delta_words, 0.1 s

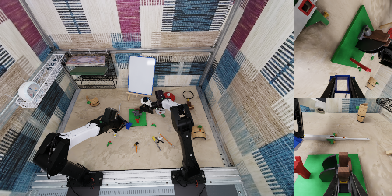R -55 837 557, -94 34 -7, -7 0 100, 17. L -163 825 429, 48 77 42, 57 -64 51, 24. Camera 902, -1 78 62, 100 1 0

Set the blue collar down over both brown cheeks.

R right 0 tipaway 0 close 17 L right 0 tipaway 0 close 24
